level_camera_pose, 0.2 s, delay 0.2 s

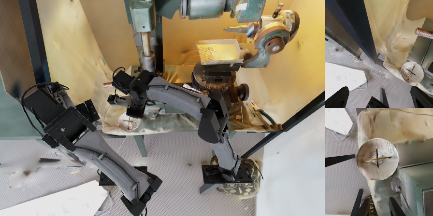R -136 659 386, -26 96 13, 15 -9 98, 29. L -303 503 287, -34 73 59, 87 1 50, 92. Camera 823, -2 85 53, 100 2 0
R466665347474596513515491598029 L424626322466573559587501550092

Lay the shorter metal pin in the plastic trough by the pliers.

R456674348475596513510489599028 L425625322466571561587500548092
